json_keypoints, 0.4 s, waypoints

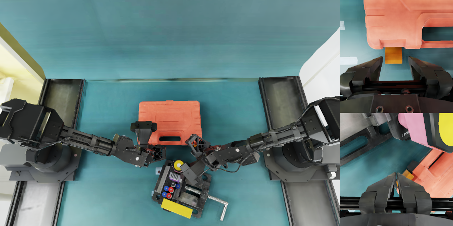R 17 -94 39, 30 31 -90, 62 66 43, 0. L 23 95 25, 34 0 -94, 0 -100 0, 52. Camera -202 -7 873, 42 1 -91, 0 -100 -2
{"right": {"points": [-18.1, -130.9, 147.7, 11.2, -100.8, 34.9, 23.7, -87.7, 43.4]}, "left": {"points": [-17.7, 94.7, 137.8, 23.0, 58.4, 24.9, 23.1, 130.8, 24.9]}}

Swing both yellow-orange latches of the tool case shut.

{"right": {"points": [-17.8, -131.0, 148.2, 11.9, -101.3, 35.4, 24.3, -88.2, 43.9]}, "left": {"points": [-18.1, 95.8, 135.1, 23.2, 62.7, 21.9, 23.4, 132.3, 23.0]}}
